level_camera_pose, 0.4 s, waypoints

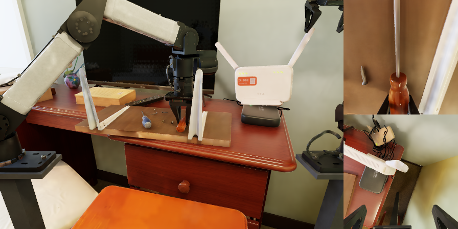R 463 -21 676, 1 89 45, 100 0 -3, 95. L 33 248 597, 0 100 -1, 97 0 -24, 22. Camera 289, 0 35 94, 100 1 0
R616495419501589545600500497095 L508562399500600499597500476022

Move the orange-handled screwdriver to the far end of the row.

L508562398499600499597500475000
